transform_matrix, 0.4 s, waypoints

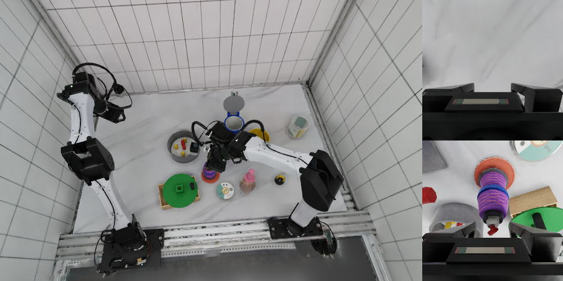R 251 12 118, 13 47 -87, -97 26 -1, 51. L 479 385 167, 30 -17 -94, 51 86 0, 56. Camera -121 13 933, 50 -2 -86, -7 -100 -2
right matrix: -0.222 -0.966 0.131 0.251 -0.846 0.258 0.467 0.012 -0.485 -0.008 -0.875 0.118; gripper: 0.051
left matrix: -0.809 0.506 0.299 0.479 0.476 0.862 -0.173 0.385 -0.346 0.003 -0.938 0.167; gripper: 0.056

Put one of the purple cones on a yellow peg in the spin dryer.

right matrix: -0.225 -0.966 0.126 0.249 -0.849 0.258 0.462 0.010 -0.478 -0.003 -0.878 0.110; gripper: 0.050
left matrix: -0.811 0.510 0.286 0.479 0.478 0.860 -0.178 0.385 -0.337 -0.007 -0.941 0.166
